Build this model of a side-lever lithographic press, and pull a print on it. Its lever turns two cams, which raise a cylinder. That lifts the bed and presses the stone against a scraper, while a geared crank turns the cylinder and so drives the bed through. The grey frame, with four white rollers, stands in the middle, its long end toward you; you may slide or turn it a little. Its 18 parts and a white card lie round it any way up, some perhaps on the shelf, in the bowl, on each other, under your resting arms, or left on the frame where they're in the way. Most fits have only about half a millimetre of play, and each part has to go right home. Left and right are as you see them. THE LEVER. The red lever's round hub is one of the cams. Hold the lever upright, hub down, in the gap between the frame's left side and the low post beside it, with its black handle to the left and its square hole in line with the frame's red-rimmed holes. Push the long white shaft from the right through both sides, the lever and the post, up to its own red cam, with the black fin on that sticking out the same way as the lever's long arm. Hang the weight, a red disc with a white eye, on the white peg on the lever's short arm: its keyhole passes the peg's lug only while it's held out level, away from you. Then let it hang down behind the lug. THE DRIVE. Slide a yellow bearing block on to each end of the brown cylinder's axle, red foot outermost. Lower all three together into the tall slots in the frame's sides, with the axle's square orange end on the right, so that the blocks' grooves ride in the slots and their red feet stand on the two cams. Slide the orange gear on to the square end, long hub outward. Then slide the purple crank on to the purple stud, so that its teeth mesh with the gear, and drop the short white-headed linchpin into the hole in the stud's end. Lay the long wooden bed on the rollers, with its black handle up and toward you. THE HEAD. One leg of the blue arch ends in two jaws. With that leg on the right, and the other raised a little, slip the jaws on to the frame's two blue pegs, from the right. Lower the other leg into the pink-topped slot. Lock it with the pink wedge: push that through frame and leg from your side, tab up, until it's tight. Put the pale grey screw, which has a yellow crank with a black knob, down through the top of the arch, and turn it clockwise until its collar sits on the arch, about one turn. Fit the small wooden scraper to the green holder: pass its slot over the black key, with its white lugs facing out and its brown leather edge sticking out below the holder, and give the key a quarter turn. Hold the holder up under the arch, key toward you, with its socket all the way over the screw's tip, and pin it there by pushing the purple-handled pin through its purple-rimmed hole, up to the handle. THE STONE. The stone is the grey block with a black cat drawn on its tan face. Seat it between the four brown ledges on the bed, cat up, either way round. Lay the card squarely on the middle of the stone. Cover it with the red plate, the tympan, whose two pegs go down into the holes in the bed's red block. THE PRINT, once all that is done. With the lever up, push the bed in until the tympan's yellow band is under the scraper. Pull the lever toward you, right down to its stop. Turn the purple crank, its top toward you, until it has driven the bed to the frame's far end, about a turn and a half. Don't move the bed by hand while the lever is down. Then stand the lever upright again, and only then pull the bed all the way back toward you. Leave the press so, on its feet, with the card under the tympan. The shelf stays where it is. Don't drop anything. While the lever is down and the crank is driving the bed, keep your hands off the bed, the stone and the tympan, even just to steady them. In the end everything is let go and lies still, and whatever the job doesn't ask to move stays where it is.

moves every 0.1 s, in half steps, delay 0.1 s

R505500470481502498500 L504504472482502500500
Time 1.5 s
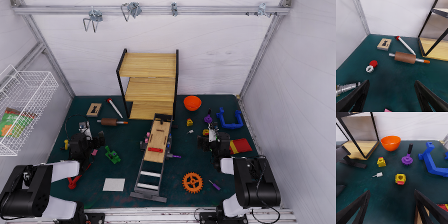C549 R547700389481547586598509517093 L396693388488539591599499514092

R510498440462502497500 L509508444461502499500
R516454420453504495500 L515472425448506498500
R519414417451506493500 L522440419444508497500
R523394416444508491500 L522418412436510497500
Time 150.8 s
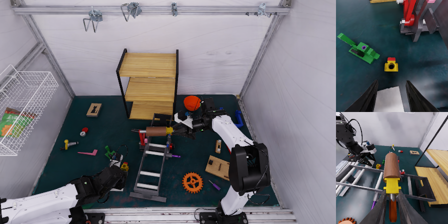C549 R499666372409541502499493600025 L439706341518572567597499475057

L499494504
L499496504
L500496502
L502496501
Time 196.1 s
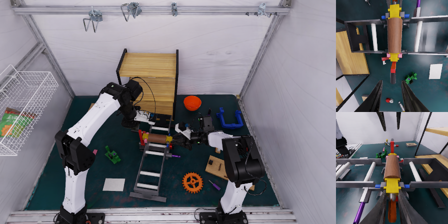C549 R499690376407535510512504599025 L460670381519598508483511402039

R498496499
R498496499
R500496500
R500496498
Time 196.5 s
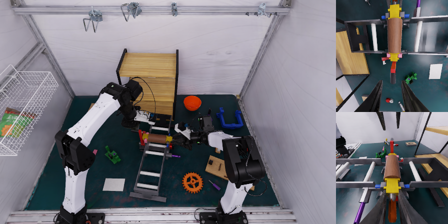C549 R499690375407536511513503599025 L460670381519598508483511402039

R498496499
R498496499
R500496500
R500502498502500501490
R500506498504502499490
R500512498
R499516496501500498490
R499516496
R499516496
R499516496
R499516496
R499516496
R499516496
R499516496
R499516496
R499516496
R499516496
R499516496
R499516496
R499516496
R504514499504500499490
R508510500
R509514502
R507520503504502499490
R506526501
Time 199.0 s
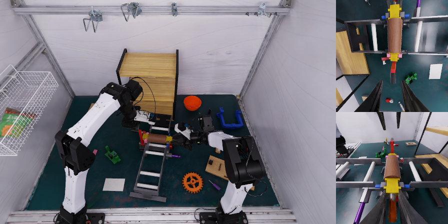C549 R499690375407536511512503599025 L460670381519598508483511402039

R506530501
R506530501
R506530501
R506530501
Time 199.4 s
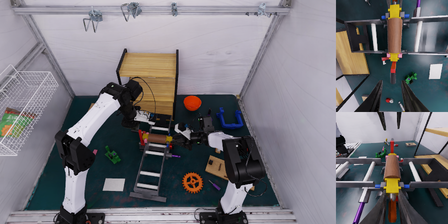C549 R499690376407535511512501599025 L460670381519598508483511402039

R506530501
R506530501
R506530501
R506530501
R506530501
R506530501
R506530501
R506530501
R506530501
R506530501
R503514497497502497490
R501500496495500497490
R501494498
R500488498500500498490
